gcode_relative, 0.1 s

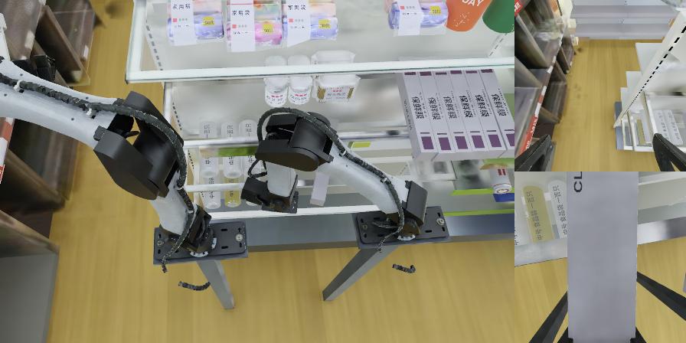R 180 16 33, 37 -10 -92, -20 -98 3, 35. L 267 508 575, 84 1 -54, 1 -100 0, 93. Camera -256 122 1132, 44 -4 -90, -8 -100 0

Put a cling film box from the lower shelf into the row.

T1 G91 G1 X0.4 Y0.5 Z-0.1 A0.3 B0.0 C-0.3 S0.0
